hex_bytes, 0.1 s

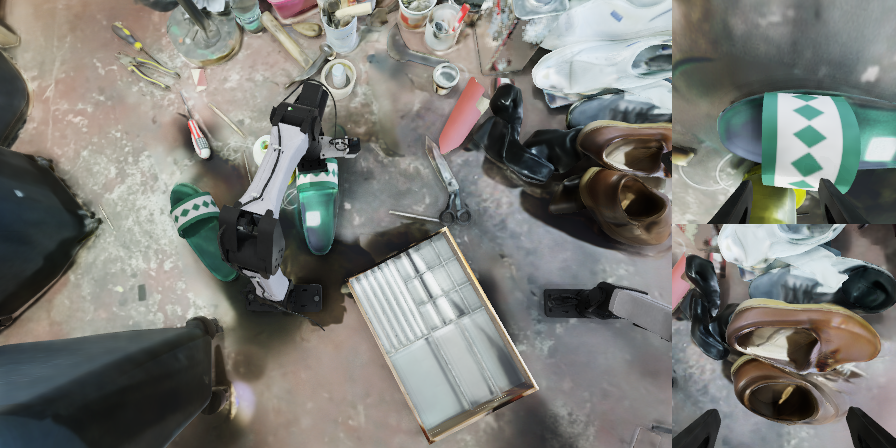R 581 697 202, 0 88 47, 100 0 1, 92. L -128 904 273, 2 100 -2, 10 -2 -99, 49. Camera 1011, -8 99 12, 100 9 0

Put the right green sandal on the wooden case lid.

8008008008008008000007FF81481B8067F381775C
